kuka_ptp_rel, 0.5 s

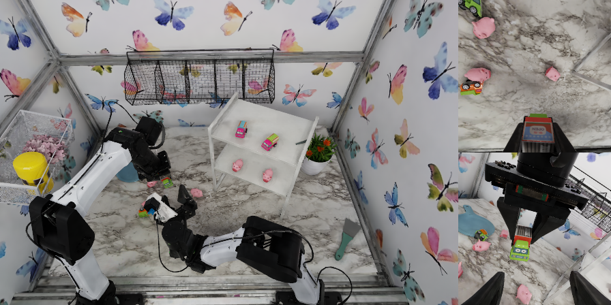R joints 74 115 61 54 59 -32, 284 111 194, 97 23 -2, 20 -82 54, 68. L joints -21 104 100 -71 7 -40, 359 154 189, 20 -20 -96, 30 -92 25, 25. Camera -122 -61 893, 63 -1 -77, -1 -100 0

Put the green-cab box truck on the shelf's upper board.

R: PTP_REL {A1 -0.07, A2 0.21, A3 -0.02, A4 0.59, A5 -0.11, A6 -0.62}
R: GRIP(69.1)
L: PTP_REL {A1 -0.13, A2 -0.15, A3 -0.03, A4 0.07, A5 -0.26, A6 -0.18}
L: GRIP(21.6)
